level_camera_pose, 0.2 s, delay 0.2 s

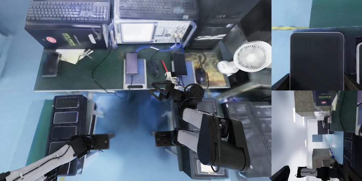R 95 562 192, -95 0 31, -1 100 -2, 91. L -483 855 -226, -42 89 -17, -5 16 99, 80. Camera 997, 2 95 30, 100 -2 0
R524640298405500531499600498091 L379714194458589483495516599080

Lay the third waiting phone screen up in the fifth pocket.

R524640298405500531499600498092 L381715195459590485495514599068
